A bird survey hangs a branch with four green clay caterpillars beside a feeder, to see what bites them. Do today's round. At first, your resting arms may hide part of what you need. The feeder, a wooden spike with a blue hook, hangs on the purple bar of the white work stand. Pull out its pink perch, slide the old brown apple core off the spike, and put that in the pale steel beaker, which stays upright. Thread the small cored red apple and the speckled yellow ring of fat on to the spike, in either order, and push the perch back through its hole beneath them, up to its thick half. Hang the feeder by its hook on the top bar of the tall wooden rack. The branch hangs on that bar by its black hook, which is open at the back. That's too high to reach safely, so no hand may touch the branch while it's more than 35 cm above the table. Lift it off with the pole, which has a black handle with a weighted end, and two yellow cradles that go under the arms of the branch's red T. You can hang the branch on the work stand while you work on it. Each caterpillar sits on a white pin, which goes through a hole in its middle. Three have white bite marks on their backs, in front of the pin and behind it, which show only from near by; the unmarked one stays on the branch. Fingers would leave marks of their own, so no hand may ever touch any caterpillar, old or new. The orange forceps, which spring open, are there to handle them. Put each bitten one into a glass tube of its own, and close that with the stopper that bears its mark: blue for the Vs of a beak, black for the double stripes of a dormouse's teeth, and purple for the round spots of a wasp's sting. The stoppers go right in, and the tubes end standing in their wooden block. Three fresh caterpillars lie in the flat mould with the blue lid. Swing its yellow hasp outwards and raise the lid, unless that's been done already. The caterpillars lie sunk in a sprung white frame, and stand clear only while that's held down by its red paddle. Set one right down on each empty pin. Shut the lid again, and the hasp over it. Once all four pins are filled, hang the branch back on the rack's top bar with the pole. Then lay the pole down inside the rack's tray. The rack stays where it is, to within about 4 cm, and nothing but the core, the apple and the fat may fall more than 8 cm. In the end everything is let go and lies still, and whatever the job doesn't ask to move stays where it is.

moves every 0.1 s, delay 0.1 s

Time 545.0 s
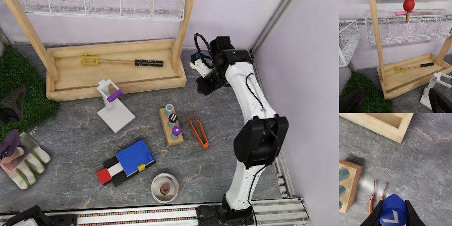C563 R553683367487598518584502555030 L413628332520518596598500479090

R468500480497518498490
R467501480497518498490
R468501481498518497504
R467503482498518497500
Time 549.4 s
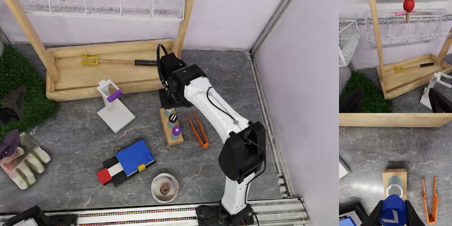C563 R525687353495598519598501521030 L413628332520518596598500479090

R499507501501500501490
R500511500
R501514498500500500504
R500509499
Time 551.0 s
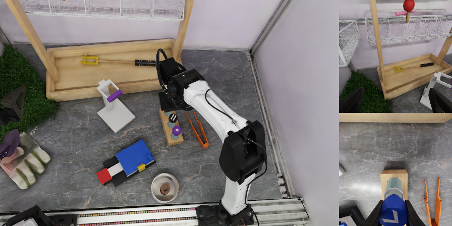C563 R525692352495598519598501521030 L413628332520518596598500479090

R499513501
R499513501500500500504
R499513501
R499513501500500500490
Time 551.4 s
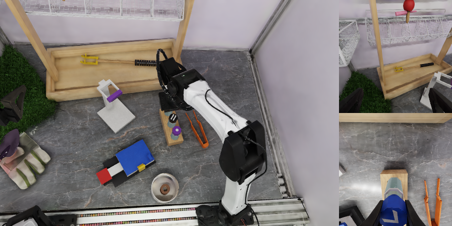C563 R525692352495598519598501521030 L413628332520518596598500479090

R499513501
R499513501
R499513501500500500504
R499513501
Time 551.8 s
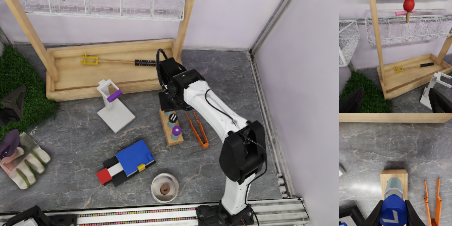C563 R525692352495598519598501521030 L413628332520518596598500479090

R499513501500500500490
R499513501
R500509500
R501505499499500499504
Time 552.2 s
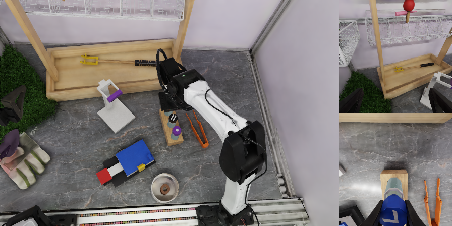C563 R525692352495598519598501521030 L413628332520518596598500479090

R501501502
R502497504500500500490
R502497504
R502498502
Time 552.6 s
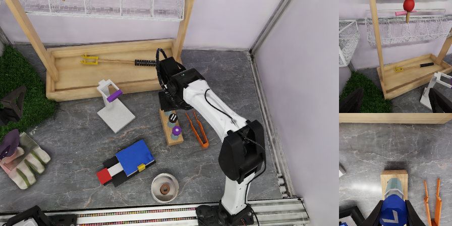C563 R525692352495598519598501521030 L413628332520518596598500479090

R501500501500500500504
R501502501
R501504501500500500490
R501505501
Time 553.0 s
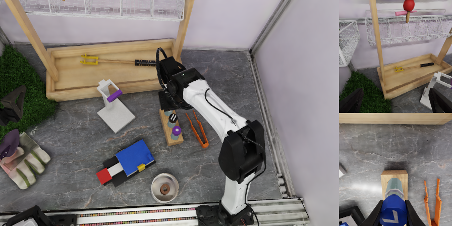C563 R525692353495598519598501521030 L413628332520518596598500479090

R501507501
R500509502500500500504
R500512501
R501515500500500500490
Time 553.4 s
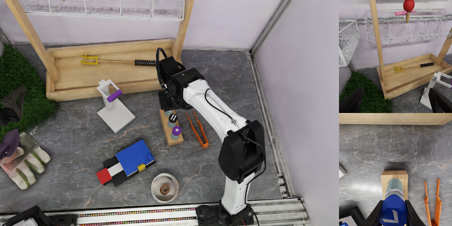C563 R525692353495598519598501521030 L413628332520518596598500479090

R502513500
R501509501
R500506502500499500504
R501506501
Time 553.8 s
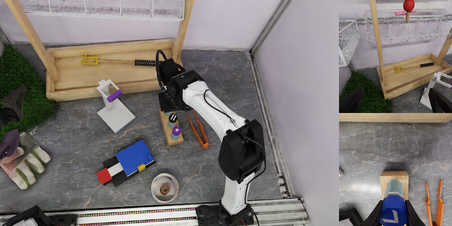C563 R525694353495598519598501521030 L413628332520518596598500479090

R501506501500500500490
R501505501
R501505501
R501504500500500500504
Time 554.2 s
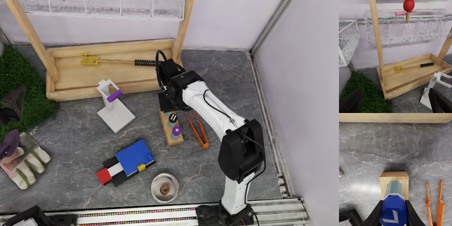C563 R525695353495598519598501521030 L413628332520518596598500479090

R501502500
R501502500500500500490
hold
hold
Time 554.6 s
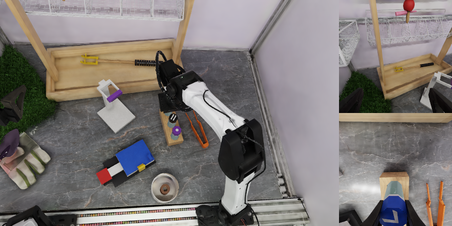C563 R525695353495598519598501521030 L413628332520518596598500479090

R501501500499500500519
R501501500500500500519
R501501500500500500513
hold
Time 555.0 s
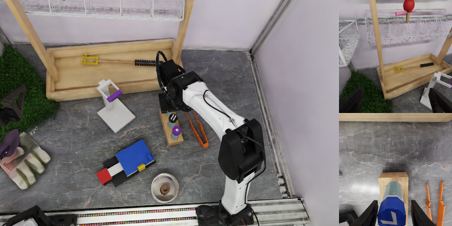C563 R525696353495598518598501521048 L413628332520518596598500479090

R498497500
R498497501
R500490498499500499500
R502484495497500499500
R500473497499500499500
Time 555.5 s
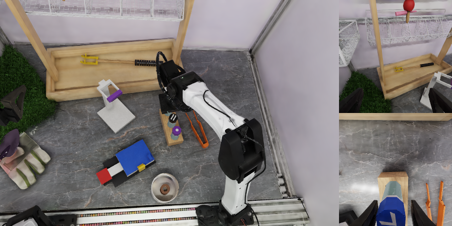C563 R525695353495598518598501521048 L413628332520518596598500479090

R499467499500499500500
R503462492
R507460484
R510458474
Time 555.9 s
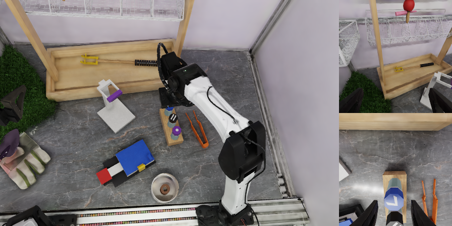C563 R525686353495598519598501522048 L413628332520518596598500479090

R512450468
R511449471501500501540
R510454475502500501540
R507469482501501501524
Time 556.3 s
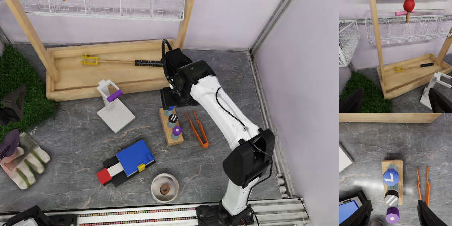C563 R528675347495598518598501522087 L413628332520518596598500479090

R504482488
R502487492
R501487494
R501487495
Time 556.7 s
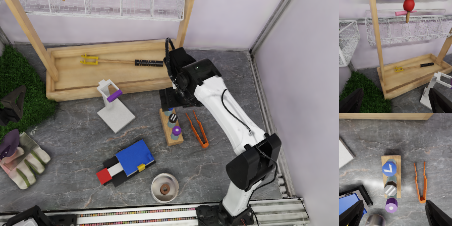C563 R529674345496599517598501522090 L413628332520518596598500479090

R500487495
R500487496
R500489497
R499492498
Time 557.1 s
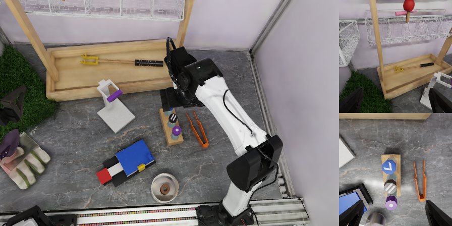C563 R530671344495598518598501521090 L413628332520518596598500479090

R499498499
R499501499
R499502500
R499502500
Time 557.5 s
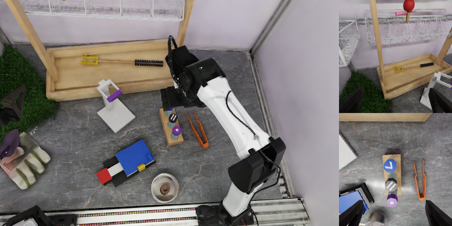C563 R530670344495598518598502521090 L413628332520518596598500479090

R500502500
R500502500
R500502500
R500502500
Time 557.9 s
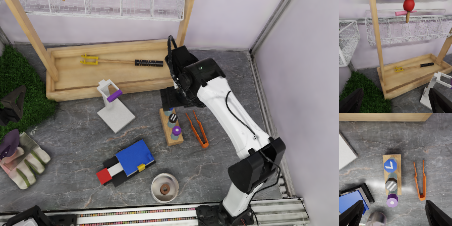C563 R530670344495598518598502521090 L413628332520518596598500479090

R500502500
R500502500
hold
R500502500
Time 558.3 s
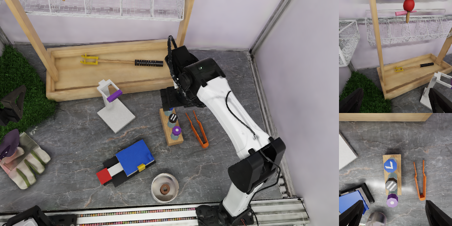C563 R530670344495598518598502521090 L413628332520518596598500479090

R500502500
hold
hold
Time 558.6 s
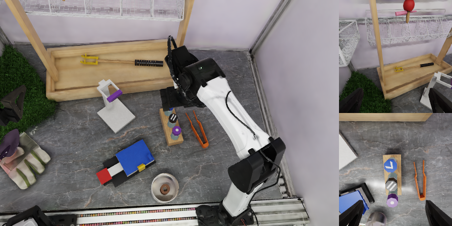C563 R529670344495598518598502521090 L413628332520518596598500479090

R500502501
done
